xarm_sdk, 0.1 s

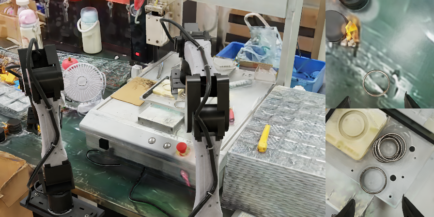R 393 49 230, 36 27 -89, 58 -81 -1, 58. L 233 474 52, 28 20 -94, 58 -82 0, 63. Camera -733 -535 955, 74 43 -52, 51 -86 0
right.set_servo_cartesian([393.3, 48.7, 230.3, -179.3, -27.0, 35.1])
right.set_gripper_position(535)
left.set_servo_cartesian([233.2, 473.6, 52.3, -179.9, -20.4, 35.3])
left.set_gripper_position(585)

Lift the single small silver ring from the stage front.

right.set_servo_cartesian([395.4, 58.6, 226.3, -180.1, -27.1, 34.9])
right.set_gripper_position(547)
left.set_servo_cartesian([236.8, 476.9, 73.8, -180.0, -23.2, 34.8])
left.set_gripper_position(591)
